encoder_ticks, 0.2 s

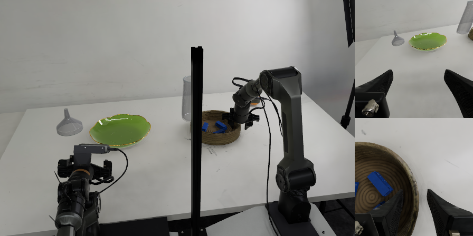R joints 7 112 -66 -30 24 49, 450 -283 35, 47 -14 -87, -29 -96 0, 46. L joints -2 -1 2 -3 23 10, 177 293 128, 94 -2 -33, -7 -99 -12, 100. Camera -665 126 747, 86 -12 -50, -15 -99 -2
2130,3320,1293,1709,2323,2610,46,2030,2034,2066,2010,2314,2163,100

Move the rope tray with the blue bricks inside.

2130,3320,1293,1708,2323,2613,16,2030,2034,2066,2010,2314,2163,100
